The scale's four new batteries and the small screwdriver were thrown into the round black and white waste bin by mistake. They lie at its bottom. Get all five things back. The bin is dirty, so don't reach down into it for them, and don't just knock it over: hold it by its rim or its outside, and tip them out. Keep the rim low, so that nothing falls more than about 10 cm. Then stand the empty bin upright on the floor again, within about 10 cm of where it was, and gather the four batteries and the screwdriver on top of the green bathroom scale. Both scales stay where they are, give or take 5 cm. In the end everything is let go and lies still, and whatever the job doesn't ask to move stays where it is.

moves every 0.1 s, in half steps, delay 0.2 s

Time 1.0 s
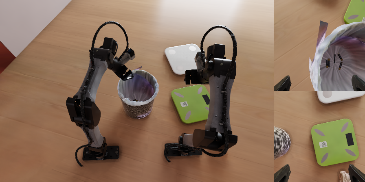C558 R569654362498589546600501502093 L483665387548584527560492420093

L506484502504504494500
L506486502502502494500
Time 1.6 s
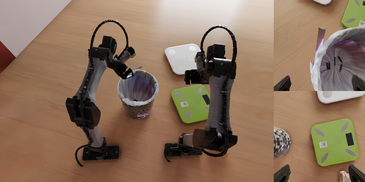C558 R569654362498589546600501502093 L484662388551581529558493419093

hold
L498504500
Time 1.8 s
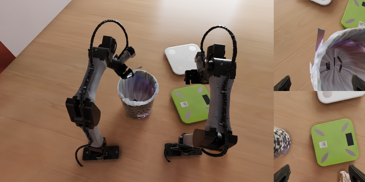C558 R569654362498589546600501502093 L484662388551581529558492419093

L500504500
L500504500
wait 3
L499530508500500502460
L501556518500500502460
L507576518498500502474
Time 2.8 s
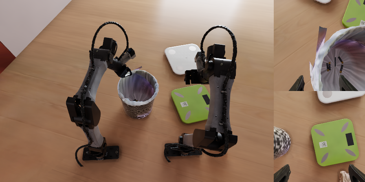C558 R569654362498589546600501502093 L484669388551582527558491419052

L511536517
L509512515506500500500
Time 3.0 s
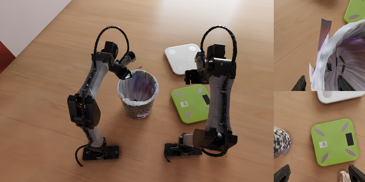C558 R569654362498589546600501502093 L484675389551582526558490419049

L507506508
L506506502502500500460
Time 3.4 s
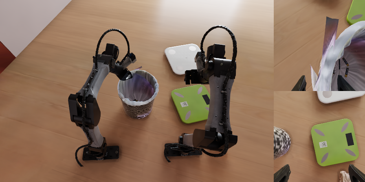C558 R569654362498589546600501502093 L485676391551581529558492419030

L502508500500498502492
L502508500500498502494
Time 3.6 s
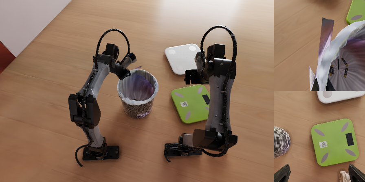C558 R569654362498589546600501502093 L485676391551581528557492418008

L502508500500498502494
L502508500500498502494
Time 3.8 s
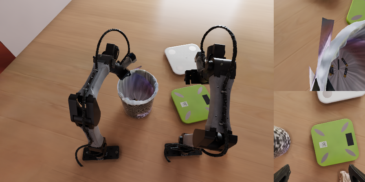C558 R569654362498589546600501502093 L485676391551581529557492418008

L500482500
L500454498
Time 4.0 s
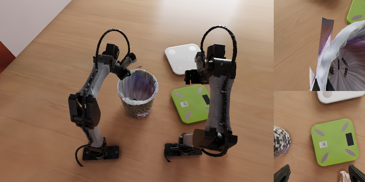C558 R569654362498589546600501502093 L485676391551581529558493419008

L500426498
L498400496
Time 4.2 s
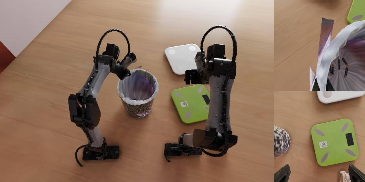C558 R569654362498589546600501502093 L485675391550581529558493419007

L499408492
L501432484501502492494
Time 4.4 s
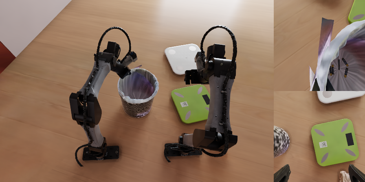C558 R569654362498589546600501502093 L485673393548583529559494419007

L501464478494502494494
L501476478494502494494
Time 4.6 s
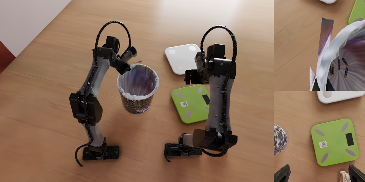C558 R569654362498589546600501502093 L485667394548582531559496419007

L503470484499502492494
L505464490503502492494
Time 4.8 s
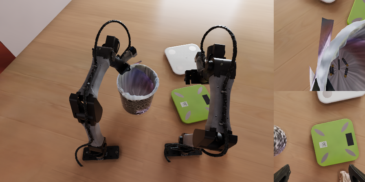C558 R569654362498589546600501502093 L485667392547584528559494419007

L506462492504502492494
L508468495504502492494
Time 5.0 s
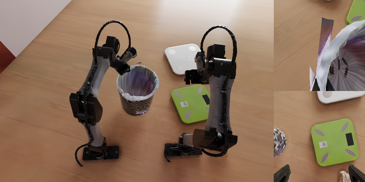C558 R569654362498589546600501502093 L484667392547584527559493420007

L506480494503502492494
L504488492500502494494
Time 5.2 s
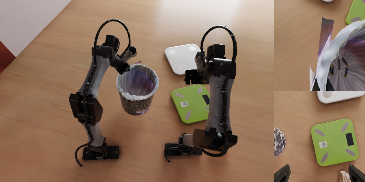C558 R569654362498589546600501502093 L485664392548583529559494419007

L504490492
L502490496
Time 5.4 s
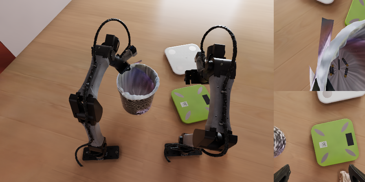C558 R569654362498589546600501502093 L485664392549583528558493419007

L500492498
L498492498
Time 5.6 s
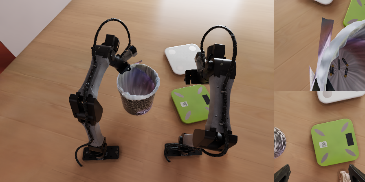C558 R569654362498589546600501502093 L486664391550582528558492419007

L498494498
L498496500
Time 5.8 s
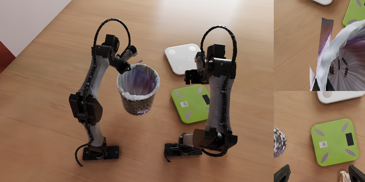C558 R569654362498589546600501502093 L486664391550582528558492419007

hold
L500504502
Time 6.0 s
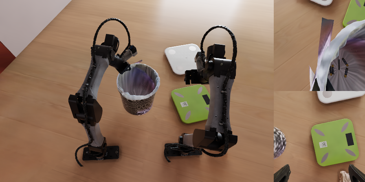C558 R569654362498589546600501502093 L486663391550582529558493419007

L498506502
L498506504
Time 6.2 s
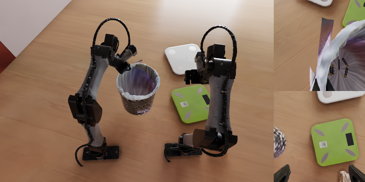C558 R569654362498589546600501502093 L486662391550581529558493419007

L498506502
L500506502
L500506502
L500506502
R504482504506502498500 L510484501506504504494
R510464507512504497500 L518464499513506511494
R519422509526506494500 L536434498525512518494
R527384512541510493500 L548414497533516524494
R532362506547512489500 L558414496536518526494
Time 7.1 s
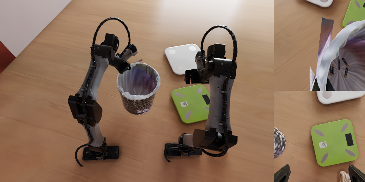C558 R569651363499587549600500502093 L488658390550581531556497417007

R528360500547512489500 L556430500536518530494
R521374491543510489500 L546462505528514532494
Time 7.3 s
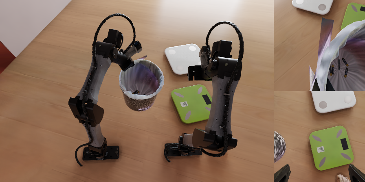C558 R572640364504580560600497498093 L494647389550578538551509414007

R519390485537510490500 L539482511526512532494
R517406483531508490500 L531490514524508530494
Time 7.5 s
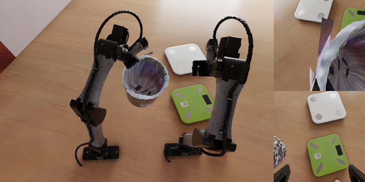C558 R573632364507574567600495496093 L499642387550576541546516413007

R515406477531508490500 L531490514526510528494
R514406473533508490500 L537482516531510524494
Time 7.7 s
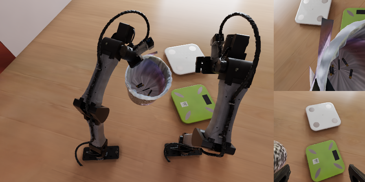C558 R575622363511565575599493492093 L504640386548577542541523412007

R512412473531508490500 L541480519533512522494
R510412469531508490500 L545482519535512520494
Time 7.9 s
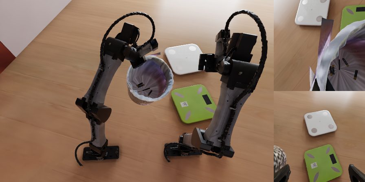C558 R576617361513560579599491490093 L507639385547577543537527411007

R506408462533508488500 L551480523537512518494
R507410460533508488500 L550482527539512516494
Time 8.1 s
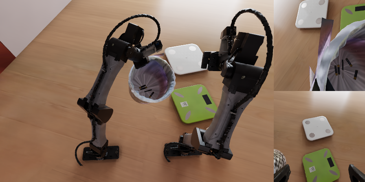C558 R577609359517552584599490486093 L512637383547576545531534411007

R503418460529508490500 L562478528545514517494
R501422460529508490500 L574478533549516515494
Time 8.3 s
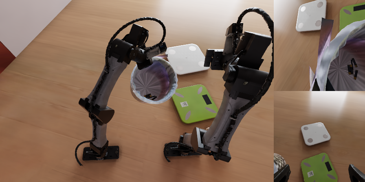C558 R578603356520546587598488484093 L515636382547575546527538411007

R500442470523506491500 L582478529553518513494
R503464480514504495500 L586476529555520512494
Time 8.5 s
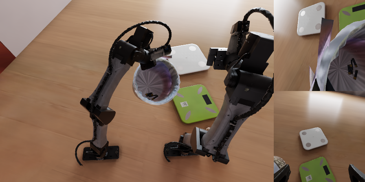C558 R577595352523536591597487481093 L521636381548573548519545413007

R504478492508504497500 L586474529558518508494
R502480494508502497500 L584460527560518504494
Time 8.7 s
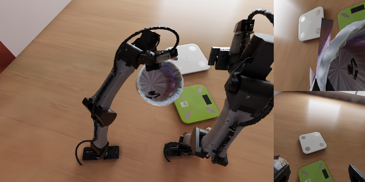C558 R577593350524533591597486480093 L527637380550572549513550414007

R500486498506500498500 L588452528564520498494
R502490500 L589446524566520494494
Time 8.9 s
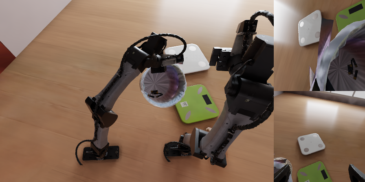C558 R577592349525531592597486478093 L534640379551570550505555417007

R500490502 L568442526559514494494
R500490502 L569438524559514490494
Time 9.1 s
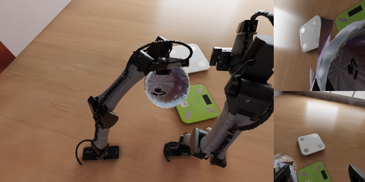C558 R578592349526531592596486478093 L543643378556566551496563422007

R498490502 L573430523561514486494
R500488502 L569440524559512488494
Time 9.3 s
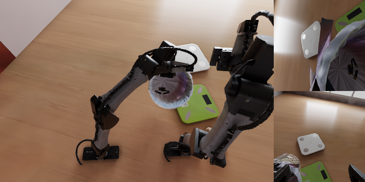C558 R578592349526531591596486477093 L548643377559563551491567427007

R498490502 L575448519559514488494
R500492502 L583448517559516484494
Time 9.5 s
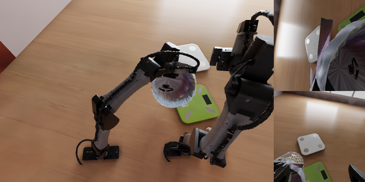C558 R578591349526530592596486478093 L553644376563558552488573433007

R500494500 L577448521555512483494
R498496498 L585456519555514481494
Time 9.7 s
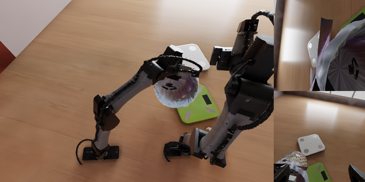C558 R578591349525530592597486478093 L557645375565555552486576437007

L593466520555516479494
L589474520551516481494
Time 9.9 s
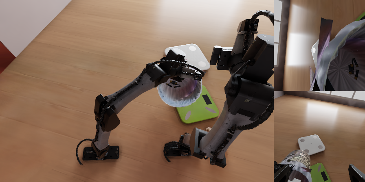C558 R577591349525529592597486478093 L563644374570549552484582445007

L593480516551516481494
L595478514552518477494
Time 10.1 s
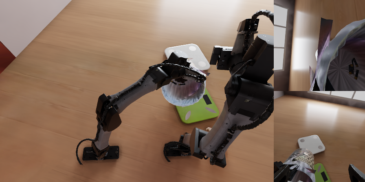C558 R577591349525529592597486478093 L569647374575544550482585451007

L591470512552516475494
L594470508554518471494
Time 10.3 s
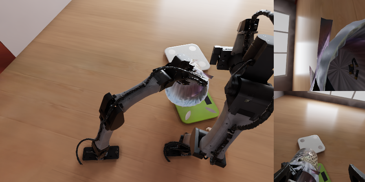C558 R577591349525529592597486478093 L573650373577542548481587455007

L596470506554518469494
L586466505554516469494
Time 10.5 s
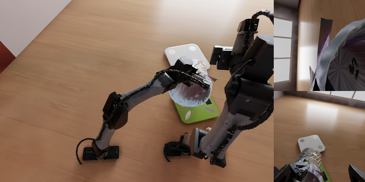C558 R577591349525529592597486478093 L579653373581538545480590460007

L580466503554514467494
L574462503558514464494
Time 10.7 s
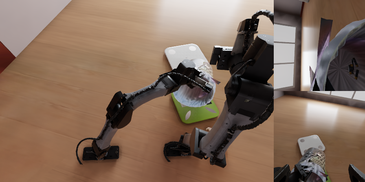C558 R577591349525529592597486478093 L585657372585533541480592467007

L556458500559508462494
L538456496561504460494
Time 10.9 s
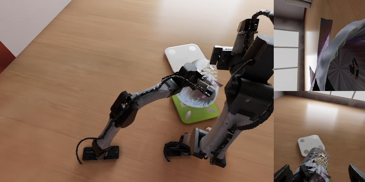C558 R577590349525529592597486478093 L591660371588528538481594473007

L518448495563498458494
L506440496563494456494
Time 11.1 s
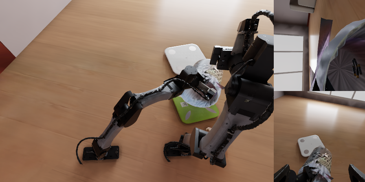C558 R577590349525529592597486478093 L595664370591521535485597482007

L500438496565492454494
L494434494565490452494
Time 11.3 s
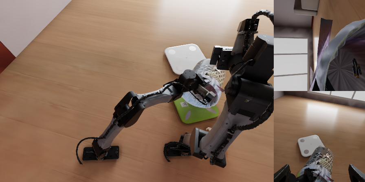C558 R577590349525529592597486478093 L595666369593516534487598487007

L491432489565488452494
L487430487561488452494
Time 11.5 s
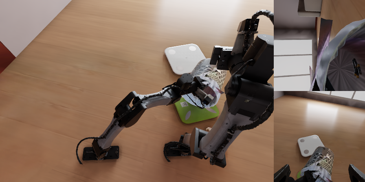C558 R578590349525529592597486478093 L595669367594509534492600497007

L487436487557488455494
L487440489551488461494
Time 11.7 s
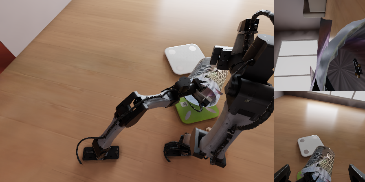C558 R578590349525529592596486478093 L595669366594502534497600503007

L485446491544486465494
L485448491542486467494
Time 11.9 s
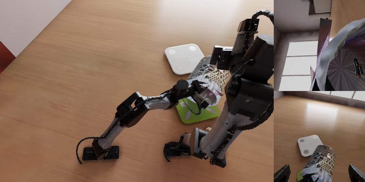C558 R578590349525529592596486478093 L594669365594495533502599510007

L485452491540486468494
L483456489538486468494
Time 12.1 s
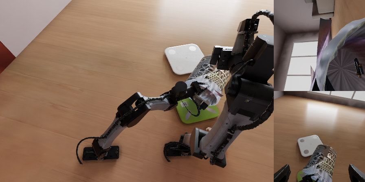C558 R578590349525529592596486478093 L594669364594489532506599515007

L485456491536484472494
L486456495532484474494
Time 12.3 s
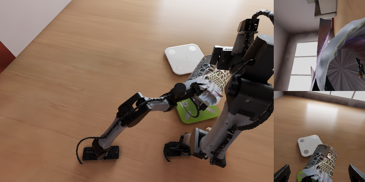C558 R578590349525529592596486478093 L593669363594486531508598518007

L488454499528484476494
L488454503525484478494
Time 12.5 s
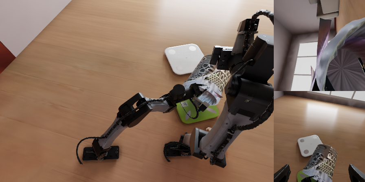C558 R578590349525529592596486478093 L593669362594484531510597521008

L488454503523484477494
L488454503523484477494
